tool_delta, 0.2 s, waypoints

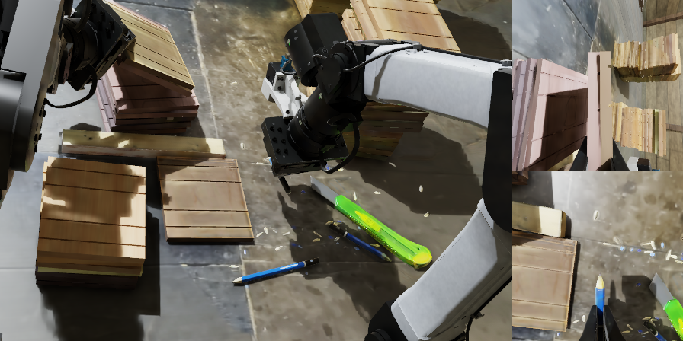R 232 674 634, -7 97 23, 94 -1 35, 7. L -4 602 736, 51 42 75, 40 -89 22, 16. Camera 738, 21 72 66, 96 -28 0

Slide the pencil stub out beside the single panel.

R499505501502508498493 L506508509487497499484
